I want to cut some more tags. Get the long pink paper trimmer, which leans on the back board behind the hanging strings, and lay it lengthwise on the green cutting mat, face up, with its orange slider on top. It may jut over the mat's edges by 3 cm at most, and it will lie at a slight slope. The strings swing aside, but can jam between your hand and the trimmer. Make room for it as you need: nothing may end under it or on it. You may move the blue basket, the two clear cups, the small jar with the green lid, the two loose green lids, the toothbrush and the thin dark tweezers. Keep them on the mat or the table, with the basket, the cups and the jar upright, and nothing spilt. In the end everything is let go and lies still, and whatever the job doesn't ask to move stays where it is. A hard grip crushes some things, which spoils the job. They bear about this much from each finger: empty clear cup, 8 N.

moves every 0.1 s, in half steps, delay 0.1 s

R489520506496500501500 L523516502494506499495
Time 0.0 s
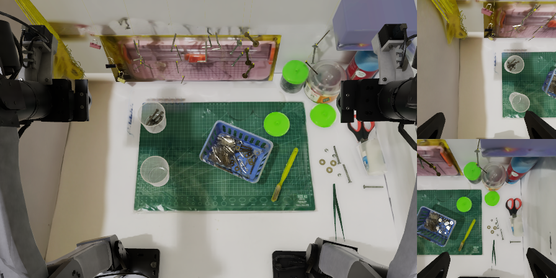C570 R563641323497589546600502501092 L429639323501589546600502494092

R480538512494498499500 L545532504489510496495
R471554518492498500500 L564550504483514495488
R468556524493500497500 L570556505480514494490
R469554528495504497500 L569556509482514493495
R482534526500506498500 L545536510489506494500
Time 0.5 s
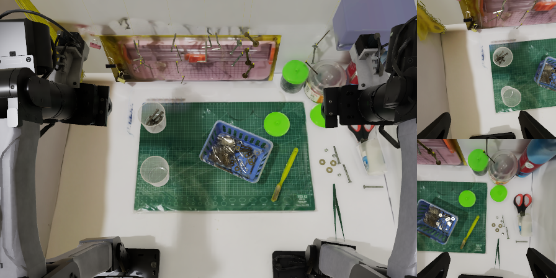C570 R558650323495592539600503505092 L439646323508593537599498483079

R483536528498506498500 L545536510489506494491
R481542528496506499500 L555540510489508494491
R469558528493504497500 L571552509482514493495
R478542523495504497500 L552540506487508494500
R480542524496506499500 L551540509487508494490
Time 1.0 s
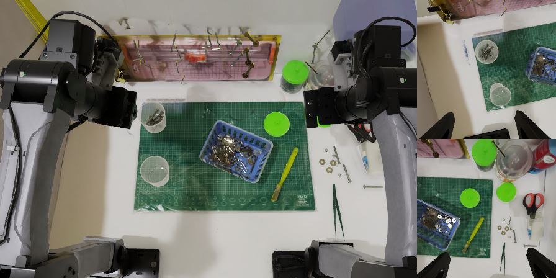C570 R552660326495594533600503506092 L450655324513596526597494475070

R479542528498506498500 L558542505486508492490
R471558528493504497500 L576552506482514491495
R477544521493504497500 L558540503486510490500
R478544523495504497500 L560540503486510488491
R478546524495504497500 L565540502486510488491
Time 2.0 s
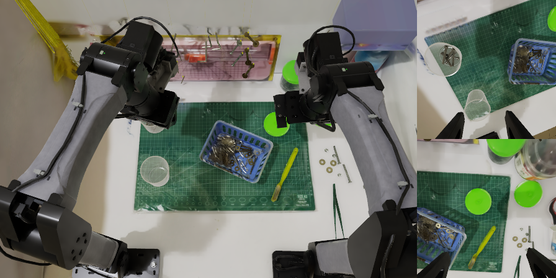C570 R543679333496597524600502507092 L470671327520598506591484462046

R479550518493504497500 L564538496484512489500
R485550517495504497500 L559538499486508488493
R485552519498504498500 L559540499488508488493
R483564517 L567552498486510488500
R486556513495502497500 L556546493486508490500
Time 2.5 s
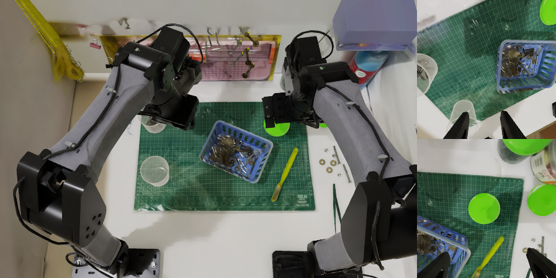C570 R539689336497598519600502507092 L481680327523597496587478456037

R490546514 L541544490490504492500
R495536515 L528542489493500493500
R498538511 L524544487493500495500
R497536507 L524538489493500495500
R497532507 L522534490493500495500
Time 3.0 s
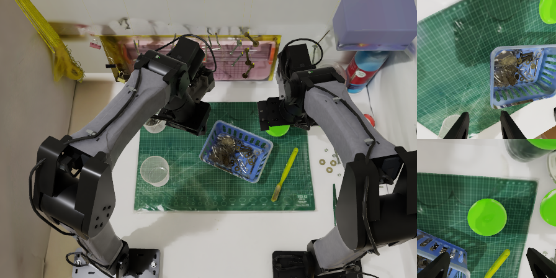C570 R537698337497598518600502507092 L486689327524597493585475454037

R499526506 L520530488493500495500
R499524504 L518528486491500496500
R498524502 L518526486491500496500
R500524500 L518526486491500496500
R500524500 L517526484491500498500
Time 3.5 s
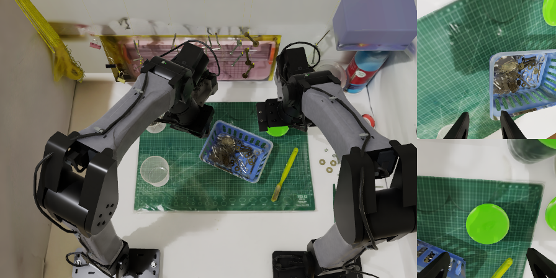C570 R537701339497598519600502507092 L488693328525597494585475454037

R500520500 L515520483491500498500
R500516498 L511516484491500498500
R500512498 L507512484491500498500
R499510496 L507510484489500498500
R501510496 L507510484489500498500
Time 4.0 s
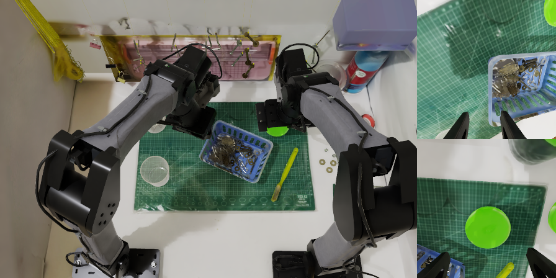C570 R537703339496598519600502507092 L489695328525597494585475454037

R501510496 L507510484489500498500
R499508496 L506508487491500498500
R499506496 L504504489494500499500
R499502496 L502502491
L501502494
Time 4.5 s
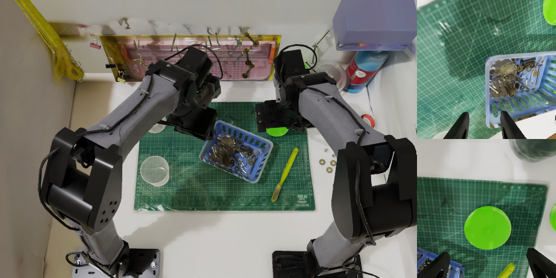C570 R537704339498598518600501506092 L490696327527596491585472454037

L499502496
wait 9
R500518508 L506516501
R499534516 L513532504500502500500
R498550523 L522550508
R499556527 L531558514504504497500
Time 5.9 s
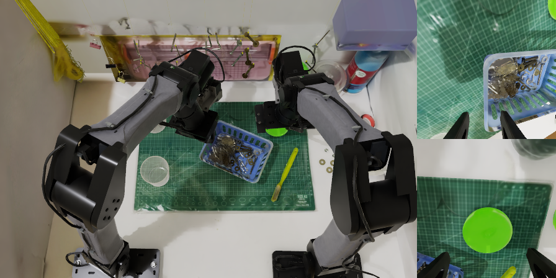C570 R537707339498599517600501506092 L490699325525596487585472455037

R499542525 L531546523507502497500
R499530525507500503500 L527532523511502494500
R500514522507500503460 L519514523511500494463
R499512516507500503460 L514504522511500494463
R500512510502500502460 L512500520509500494487
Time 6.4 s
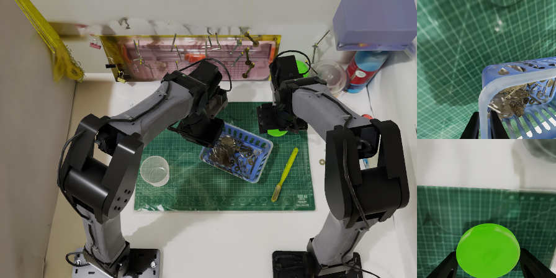C570 R537713342499599517600500506068 L493707325524596486584472454009

R501512508502500502460 L510500519509500496500
R500512508500500502460 L509500517509500496500
R500512508501500504460 L509500517507500497500
R499494506 L507486515507500497498
R501476506 L507474513507500497498
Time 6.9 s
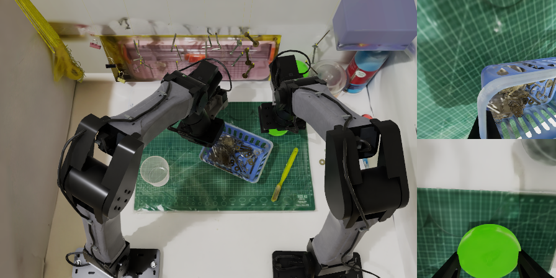C570 R537713342499598518600500506064 L493707325524596486584472454003

R499448504 L504454509507500497498
R498420502 L501436508507500497498
R499422504 L501436508509500496498
R499436496 L504438509509500496498
R501452485 L501442506507500497498
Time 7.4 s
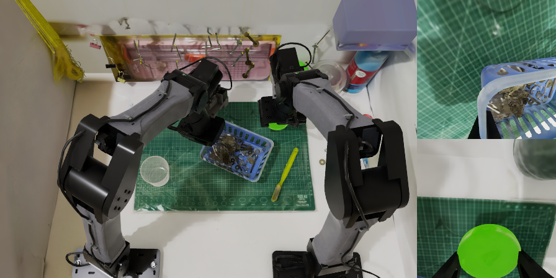C570 R536709344499598519600500506064 L494706325525596486584472454003

R502454487 L501444506507500497498
R500452492 L503444506507500497498
R499452494 L503444506507500497498
R499456496 L503452506507500497498
R499470496 L500468502
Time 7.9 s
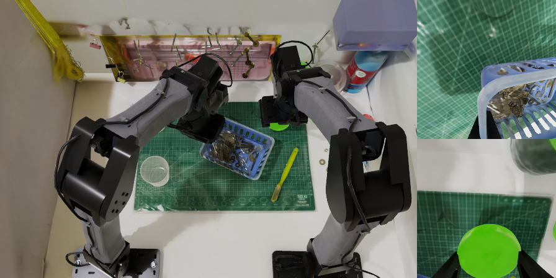C570 R537706343499598518600500506064 L494702326525596489584472453003

R501490494 L497490496
R501504494 L497504494
R502506498 L500506498
R500504502 L500506500
R500504502 L500506502
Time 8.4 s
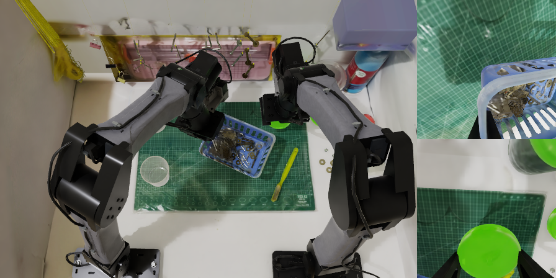C570 R536703343498598518600501506064 L494698326526596490584472453003

R500504502 L500506502
R500504502 L500504502
R500504502 L500506502
R500504502 L500504502
R500504502 L500504502
R500504502 L500504502
R500504502 L500504500
L500504500
R508500476500496498490 L493504485500496500498
R517498452500492498490 L486502470500494500498
R526494424500490498490 L479502453500492500498
R531482415504488499490 L478490447504490497498
R529478417506486501490 L480482451507488495498
R518486444504488501490 L490484471507490495498
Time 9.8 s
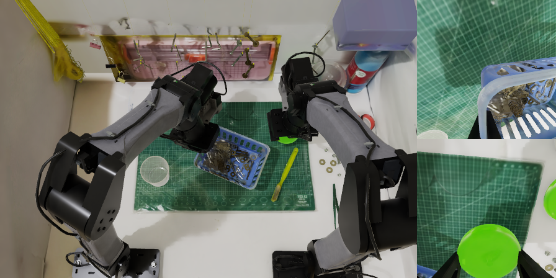C570 R541702331498599516600500509064 L490700318524596487586473457003

R509494439502484502490 L489490472505490495498
R504498426500478500490 L486494468506490497498
R504498406500476500490 L479496451504490497498
R497492407502472502490 L478490447506488497498
R486498403498468500490 L478490447506488497498
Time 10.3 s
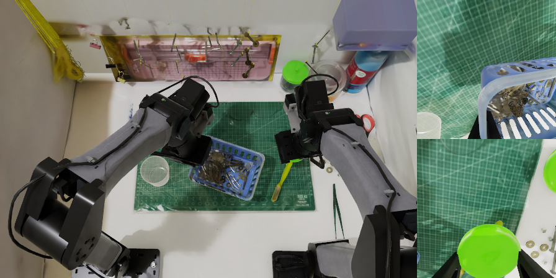C570 R544700318496598520598500519064 L486698309525596490588473462003

R479504400494466501490 L479494453506488497498
R468510398492462500490 L477496452504486497498
R458512396492458500490 L476498448504486497498
R460514410492462500490 L479498453504486499498
R460514410492462500490 L477498452504486499498
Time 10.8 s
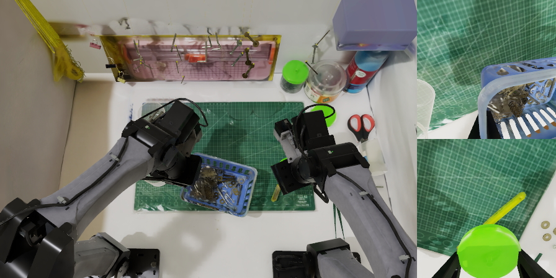C570 R539699302491597521592500539064 L481697298527596492591472468003

R460516408492462500490 L473498446504486499498
R466516415491466498490 L472502448502486500498
R465516413491468498490 L471502446500486500498
R467516411491468498490 L469504443498484502498
R472518418493474497490 L467508445497486505498
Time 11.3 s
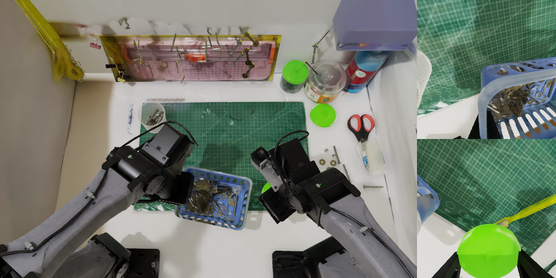C570 R530699289486597518578500563064 L478695289530595498592471473003

R479526423493480495490 L468520449495488505498
R485534432493484493490 L472530459495488505498
R488538437495486493490 L473536462497488505498
R498528458499494494490 L481526475499492504498
R503530481 L488524488500494502498
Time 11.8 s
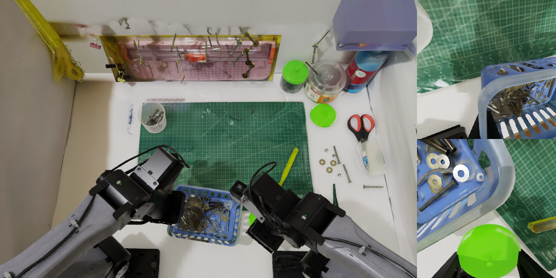C570 R523703274483598510562503578064 L473698279528596497594472479003

R507534495504508497490 L493526497
R508538500504506497490 L493530497
R503532504506504499490 L499524504
R500528508506504501490 L504520509506498497498
R498526509506504501490 L506518511507498497498
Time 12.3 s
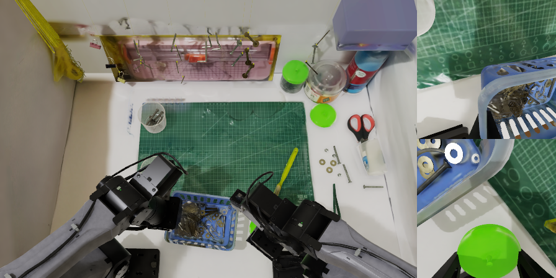C570 R524708271484598508563504578064 L471702277526596495595473482003

R499528506506504499490 L506520511507498497498
R499526506506502499490 L504520509506498499498
R499524506506502499490 L504518509506500499498
R499518506506502499490 L504514509
R501512506506502499490 L503512507
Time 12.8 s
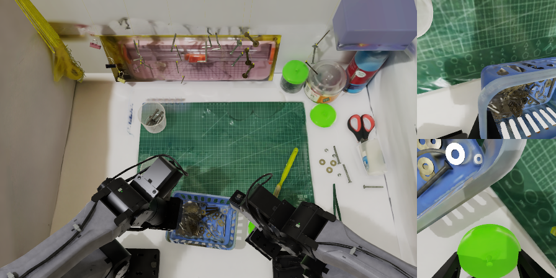C570 R523711272484598509563504578064 L472704277527596497595473482003

R501510504506502499490 L503512507
R503510504506502499490 L501512506
R503512504506502499490 L501510506
R505508503506504497490 L501504504
R503504504 L503502504
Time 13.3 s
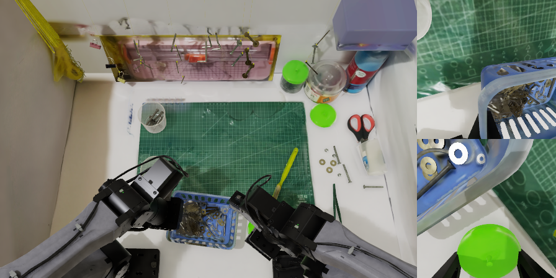C570 R523712272484598510563503578064 L472705278527596498595473481003

hold
hold
hold
hold
hold
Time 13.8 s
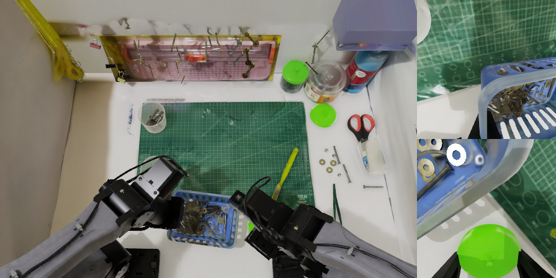C570 R524713272485598512564501577064 L472705279527596499594473481003

hold
R500500498498498500519 L500500498500500500526
R500500498498498500519 L498500498500500500526
R500500498498498500516 L498500498498500500517
hold
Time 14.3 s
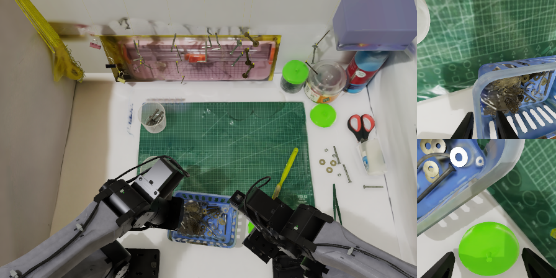C570 R524713272485598512564501577081 L473705279528596499594473481027

hold
hold
R502474502500490500500 L495486497
R503448504500480500500 L491474498
R504430509500466498500 L487452498
R506420511498454498500 L485430499
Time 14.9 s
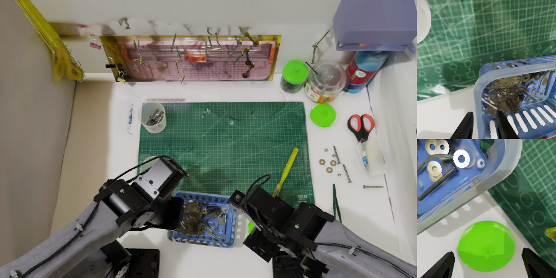C570 R524710274485598512561499579081 L472705279527596499595473482028

R514444508495446495493 L484418501
R518468501493440493493 L479420496
R518486499492436491491 L476436504493512507500
R515488503493434493494 L479448516492520512500
R510488508493434497492 L483466528491526516500
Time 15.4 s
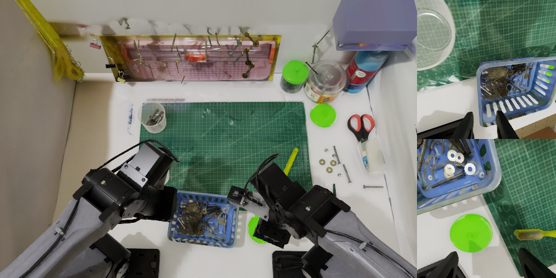C570 R526702279484598510536496593071 L470691283528596502594473481028

R506486511494434499494 L488482533491528518500
R506486511494432501492 L488490535493530518500
R504484511496432501494 L487488541495530517500
R506484511494434501492 L487486547497530519500
R506486509494434501495 L485488548497530519500
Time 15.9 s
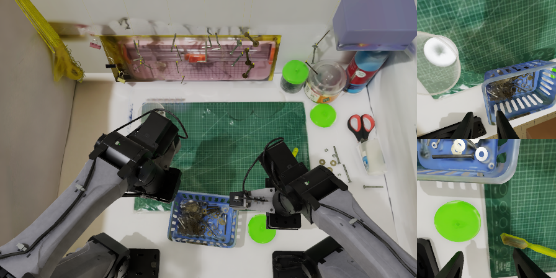C570 R530702283487599503501497600059 L470690291519598493593479469028

R506486511494436501492 L482490546498528521500
R506486509494436501494 L480490546496528521500
R506488509492436501493 L479490549496528521500
R508490509492436500495 L478492547494528523500
R507496507492438500494 L478494545494526523500
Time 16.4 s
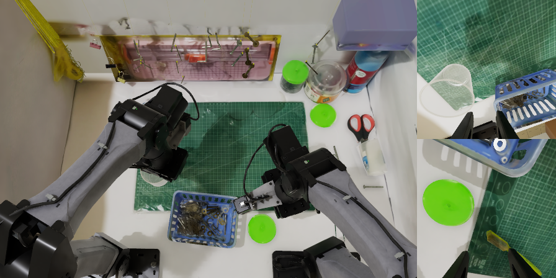C570 R532702289489599499466497594047 L470689303509599490588487455028

R507498505492444500500 L479496539494526522500
R509498502492454500500 L477496529494520520500
R507498503494464501500 L477498521493516518500
R505500505496470501500 L479500516493514516500
R505500505496476501500 L480500514492512514500
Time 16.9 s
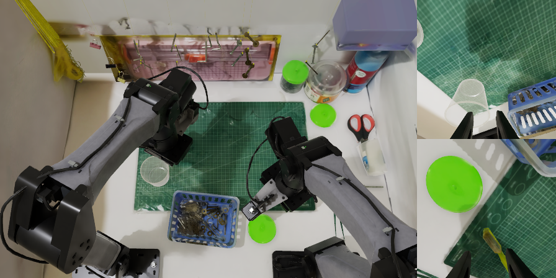C570 R534704291492599493440501580043 L470691311500599489583494445028

R503500507498480500500 L480500512494510513500
R502500510500482500500 L482498512494508511500
R502500512500484500500 L484498511494508511500
R504502511500484500500 L484500513494508511500
R504500509500488500500 L483498507494506511500
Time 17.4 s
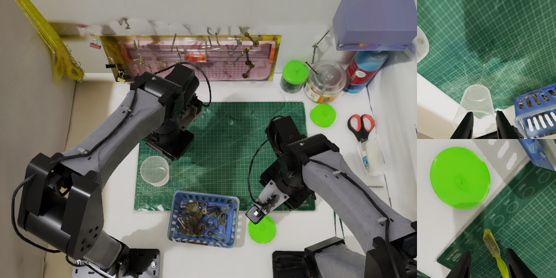C570 R535706291492599491431501573043 L470692315497599489580496441028

R503496507500492500500 L482494503494504509500
R503494506 L484492501496502509500
R505494503 L484492499495502507500
R505494503 L483492497494502509500
R503494504 L483492497493502507500
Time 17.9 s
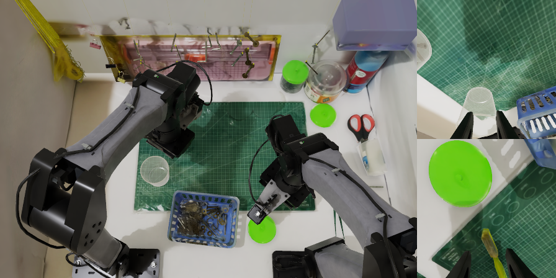C570 R535706292492599491428501570043 L470693316495599489580497440028

R502494502 L485494495495502507500
R502494500 L488496492495502505500
R503496495 L493498493
R503498493 L497498496
R504500491
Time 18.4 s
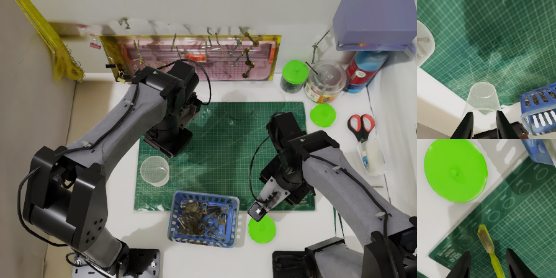C570 R535705294492599492428499569043 L468692316492599486579498439028

R504500489
R502500491
R503500493
R501500496
hold
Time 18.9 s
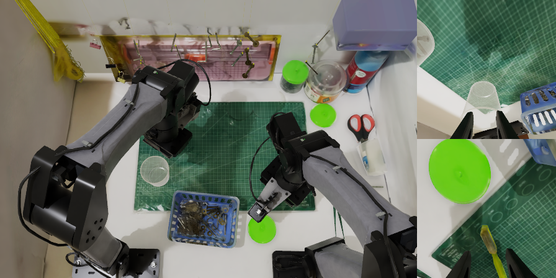C570 R535705293493599491428501569043 L468692315492599486579498439028

hold
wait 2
R500514502 L500516502496500503500
R500530502500504500500 L500532502493500505500
R500540502 L498554502486500511500
R499548504 L497568505482500514500
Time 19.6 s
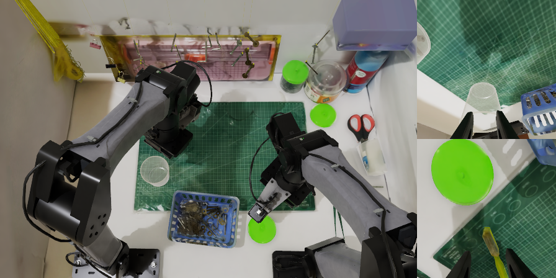C570 R536707292493599488428503570043 L467694315490598482579497439028

R496542509507504503500 L497574507483500516500
R494536513509502502500 L500576512485498515500
R493526516509502502460 L503550514494498509500
R494518513509502502460 L505526515
R496514511507502503482 L506506511506498501500
